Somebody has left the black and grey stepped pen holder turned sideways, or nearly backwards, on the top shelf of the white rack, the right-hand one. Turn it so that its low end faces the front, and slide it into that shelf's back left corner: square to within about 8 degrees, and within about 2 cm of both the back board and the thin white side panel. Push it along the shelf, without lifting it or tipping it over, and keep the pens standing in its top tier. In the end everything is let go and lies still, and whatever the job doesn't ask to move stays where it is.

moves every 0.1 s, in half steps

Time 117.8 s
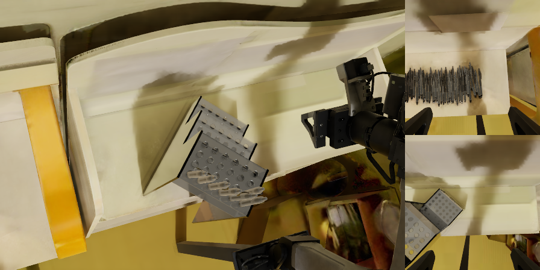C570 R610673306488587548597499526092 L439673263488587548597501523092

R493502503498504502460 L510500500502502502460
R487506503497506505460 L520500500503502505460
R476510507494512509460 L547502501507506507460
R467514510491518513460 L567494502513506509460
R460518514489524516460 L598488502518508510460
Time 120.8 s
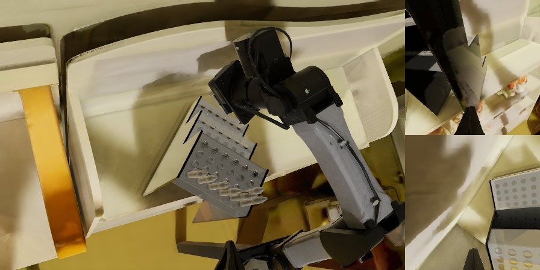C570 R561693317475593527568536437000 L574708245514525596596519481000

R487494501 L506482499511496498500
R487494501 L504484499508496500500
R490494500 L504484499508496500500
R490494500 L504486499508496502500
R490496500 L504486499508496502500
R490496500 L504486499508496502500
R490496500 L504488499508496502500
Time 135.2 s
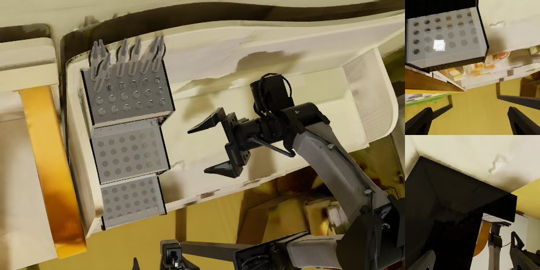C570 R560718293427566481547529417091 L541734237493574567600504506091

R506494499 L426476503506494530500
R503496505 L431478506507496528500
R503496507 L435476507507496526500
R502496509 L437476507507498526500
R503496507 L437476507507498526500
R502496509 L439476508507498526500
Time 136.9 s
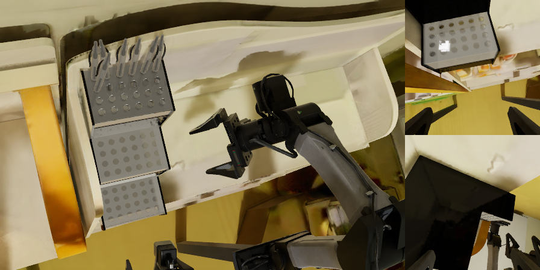C570 R561718292427566481547529417091 L538731237489573567599508508091

R499500504 L463498503504500519500
R497500504 L462498504504500519500
R497500504 L462498504504500519500
R499500504 L462498504504500519500
R499500504 L462498504504500519500
R499500504 L462498504504500519500
R499500504 L462498504504500519500
R497500504 L462498504504500519500
R497500504 L462498504504500519500
R499500504 L465498503504500519500
R499500504 L471500502503500515500
R499500504 L482498500502500511500
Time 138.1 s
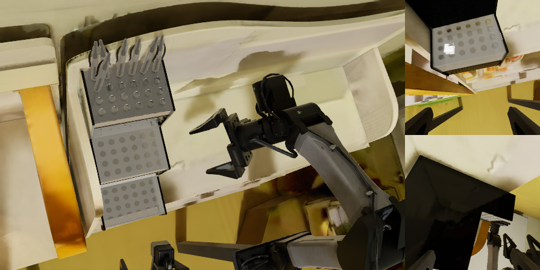C570 R561718292427566481547529417091 L534731237485571568599513508091

R497500504 L488500500501500506500
R497500504 L490500500
R497500504 L492500500
R497500504 L492502500
R499500504 L492502500
R497500504 L492502500
L492500498
R499500504 L492500498
L492500500
L492500500
L492500500
L492500498
L494500499
L492500500
L492500500
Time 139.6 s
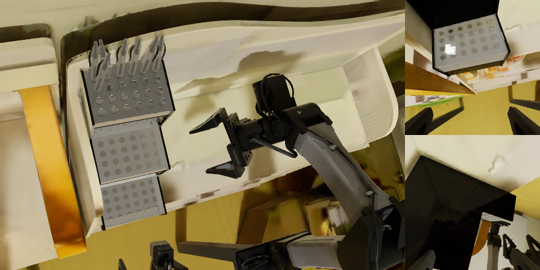C570 R561718293427566482547530417091 L534731237484571568599514508091

L492500500
L494500499
L492500498
L492500498
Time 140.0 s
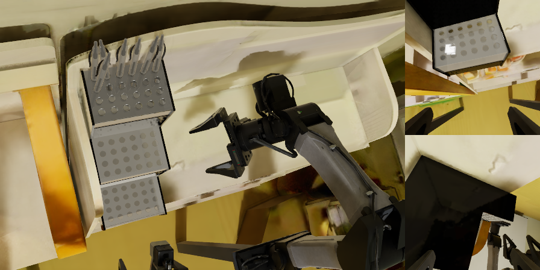C570 R561718293427566482547530417091 L534731237484571568599514508091

done
